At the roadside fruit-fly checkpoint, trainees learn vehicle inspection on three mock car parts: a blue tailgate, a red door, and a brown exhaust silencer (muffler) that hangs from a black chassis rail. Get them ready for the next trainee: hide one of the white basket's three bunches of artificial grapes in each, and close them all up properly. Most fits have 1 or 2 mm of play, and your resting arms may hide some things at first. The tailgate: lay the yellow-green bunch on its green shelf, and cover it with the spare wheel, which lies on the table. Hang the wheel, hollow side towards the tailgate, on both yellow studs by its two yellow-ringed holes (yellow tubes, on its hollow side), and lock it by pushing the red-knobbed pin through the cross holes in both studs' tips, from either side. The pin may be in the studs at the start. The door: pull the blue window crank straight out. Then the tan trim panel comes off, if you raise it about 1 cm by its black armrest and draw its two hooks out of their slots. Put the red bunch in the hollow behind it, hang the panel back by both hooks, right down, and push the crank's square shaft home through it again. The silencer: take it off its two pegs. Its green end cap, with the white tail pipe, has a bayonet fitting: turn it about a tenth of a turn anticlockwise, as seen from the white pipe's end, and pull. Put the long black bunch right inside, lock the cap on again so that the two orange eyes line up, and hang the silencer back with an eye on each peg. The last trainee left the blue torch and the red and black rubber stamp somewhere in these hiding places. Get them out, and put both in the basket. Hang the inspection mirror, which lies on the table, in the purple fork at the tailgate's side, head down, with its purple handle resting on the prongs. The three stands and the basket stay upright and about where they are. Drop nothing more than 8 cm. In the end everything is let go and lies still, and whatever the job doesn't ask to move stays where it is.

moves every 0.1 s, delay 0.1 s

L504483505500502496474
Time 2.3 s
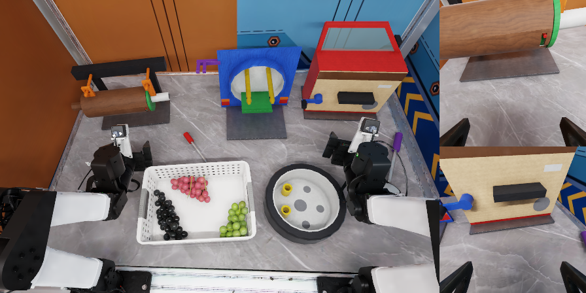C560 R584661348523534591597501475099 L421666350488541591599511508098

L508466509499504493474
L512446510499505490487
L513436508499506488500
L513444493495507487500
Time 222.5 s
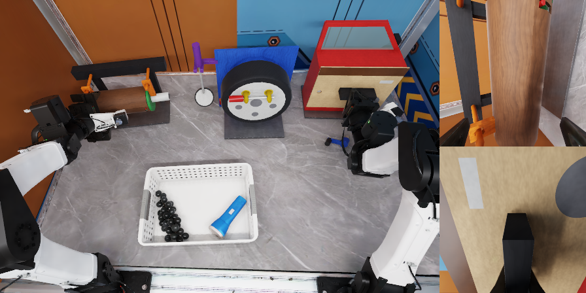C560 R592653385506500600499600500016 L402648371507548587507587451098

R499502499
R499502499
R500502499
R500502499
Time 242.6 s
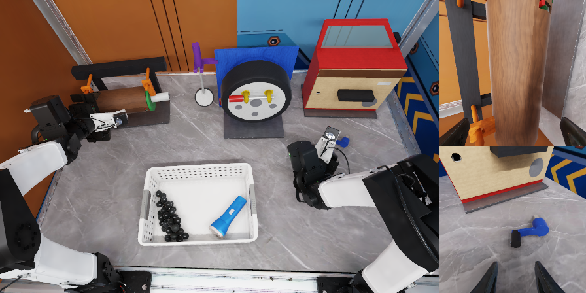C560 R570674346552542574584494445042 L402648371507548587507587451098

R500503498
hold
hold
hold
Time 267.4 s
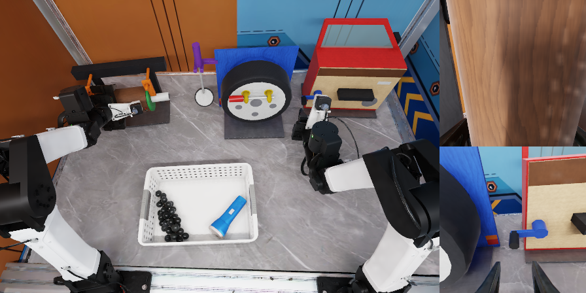C560 R556657371506519598600506493036 L407657386507549587506587450084

L500501499500500500460
L500500499500500501460
L501500499500500501460
hold
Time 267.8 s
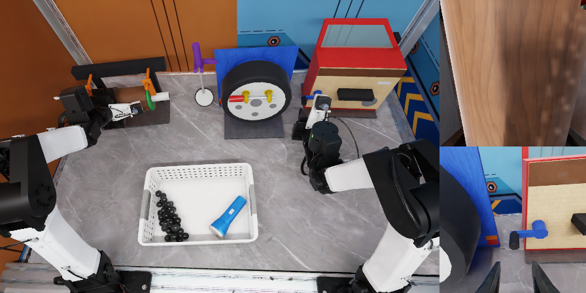C560 R556657371506519598600506493036 L407657386507549587507586450083

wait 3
L498498499
L496495499500501500490
L497495499
L498495499
L499495499
L499496499
L499496499
L499496499
L499496499
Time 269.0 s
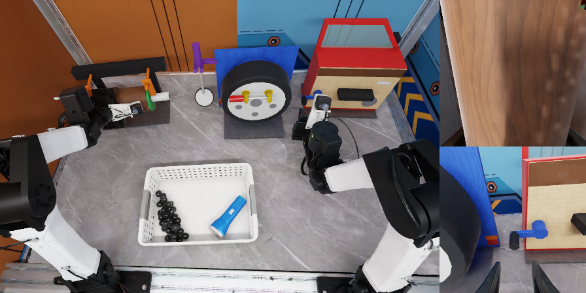C560 R556657371506519598600506493036 L407657386508549587506587450083

L499496500
L500496500
L500496501
L500496501
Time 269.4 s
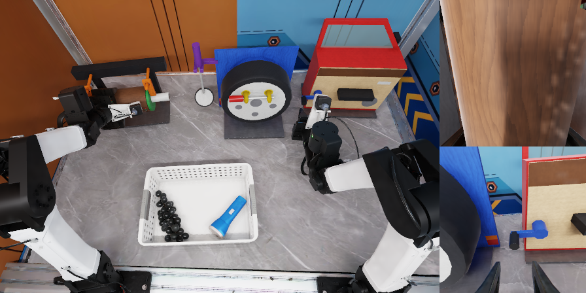C560 R556657371506519598600506493036 L407657386508550586506586450083

L500496501
L500496501
L500496502
L500496502
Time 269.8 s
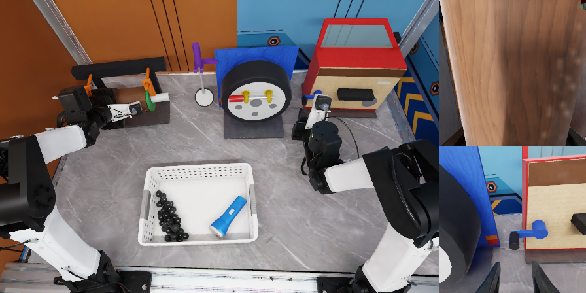C560 R556657371506519598600506493036 L407657385508550586506586449083

L500496502
L500496502
L500496502
L500496502
L500496502
L500496502
L500496502
L500497502
L500497502
L500497501
L501496499
L503496497502501500490
L503496497
L503496497
L503497497
L503497497
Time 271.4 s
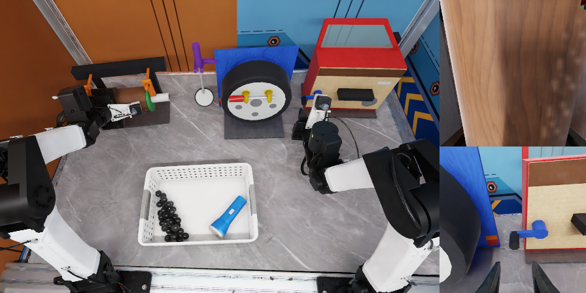C560 R556657371506519598600506493036 L407657385508550586506586449083

L503497497
L503497497
L503497498
L502497500
L502497501
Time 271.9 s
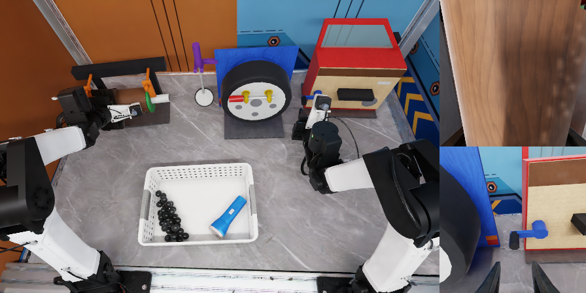C560 R556657371506519598600506493036 L407657384508551586506586449083

L502497502
L502497502
L501497502
L501498501
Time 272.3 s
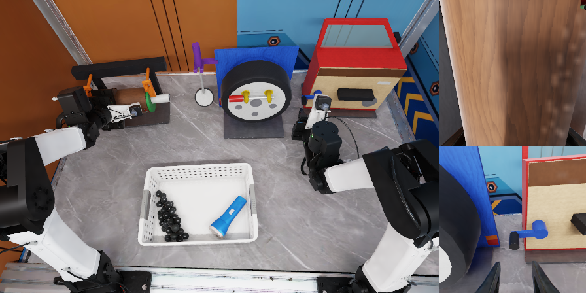C560 R556657371506519598600506493036 L407657384509550586505586450083

L500498501
L501498501
hold
L499499499
L498500496
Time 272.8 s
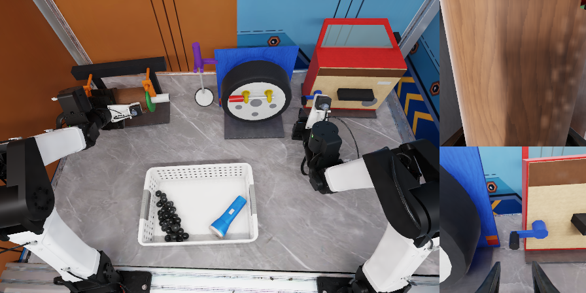C560 R556657371506519598600506493036 L407656385509549587506586450083

L499500494
L500500493
L500499495
L499499498
